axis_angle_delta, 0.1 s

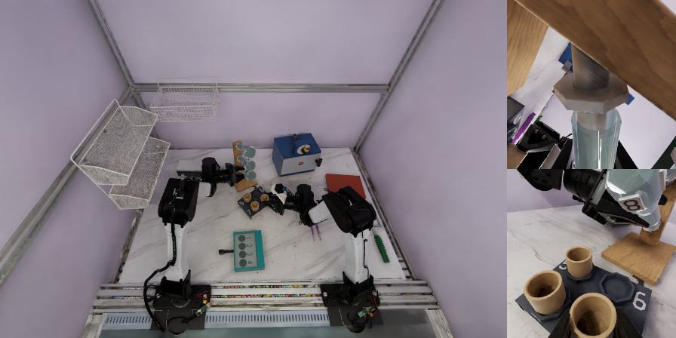R 374 -15 54, 34 92 -22, 94 -34 1, 36. L 495 79 104, 34 -93 -14, 57 9 82, 28. Camera -120 54 882, 63 -1 -78, -1 -100 1

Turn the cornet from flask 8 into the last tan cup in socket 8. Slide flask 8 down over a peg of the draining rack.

right position: 0.0 0.0 0.0; gripper: 2.4
left position: 0.5 0.3 -0.8; rotation: 0.37 0.93 0.08 1.1; gripper: 1.5
